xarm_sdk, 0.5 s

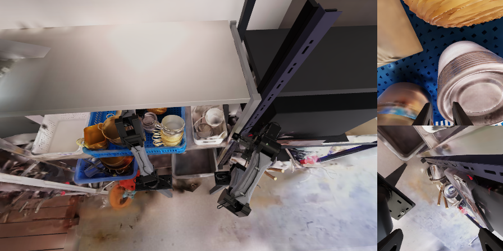R 105 -289 223, 30 -13 -95, 76 -57 32, 92. L 384 304 126, -2 -1 -100, -34 -94 1, 27. Camera -148 40 1003, 46 -3 -89, -6 -100 0
right.set_servo_cartesian([105.5, -288.6, 222.7, 161.5, -4.3, 54.9])
right.set_gripper_position(850)
left.set_servo_cartesian([384.4, 303.6, 126.1, 179.3, 1.1, -19.7])
left.set_gripper_position(245)

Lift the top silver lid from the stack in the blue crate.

left.set_servo_cartesian([386.6, 305.0, 122.6, 179.7, 0.2, -19.5])
left.set_gripper_position(238)
